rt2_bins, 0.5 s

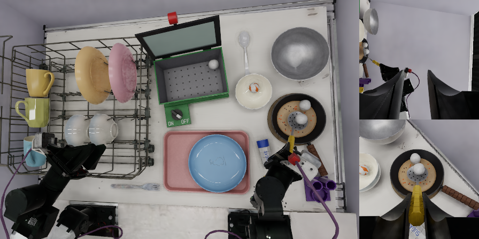R 263 -378 179, 76 -54 -36, -58 -82 -1, 16. L 269 112 339, 80 -60 2, 7 12 99, 33. Camera 288 -206 876, 8 19 -98, 0 -98 -19

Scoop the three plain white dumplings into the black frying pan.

0 142 114 137 152 158 128 255 128 128 128 128 128 128 161
